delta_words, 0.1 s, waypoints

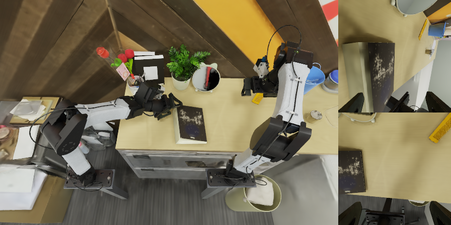R 341 631 443, -10 97 21, 100 10 1, 92. L 19 746 447, 77 59 24, 59 -81 9, 85. Camera 875, -1 87 49, 100 1 0

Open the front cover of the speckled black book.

R right 14 up 12 tipaway 1 ccw 1 tipright 1 L right 10 down 30 near 13 cw 3 tipleft 2 open 1
